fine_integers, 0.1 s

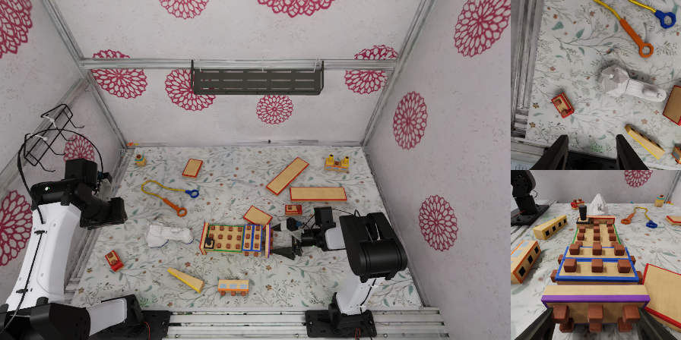R 242 -120 60, 6 97 -24, 100 -6 2, 77. L 237 350 223, 29 6 -95, 20 -98 0, 45. Camera -130 -65 890, 63 1 -77, 0 -100 -1
24246,-11964,6010,-14266,-13590,-11389,7669,23651,35040,22332,-30625,-3135,-4708,4549

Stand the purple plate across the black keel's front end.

24337,-11551,5337,-14551,-13591,-11194,3598,23660,35029,22340,-30624,-3127,-4729,4600
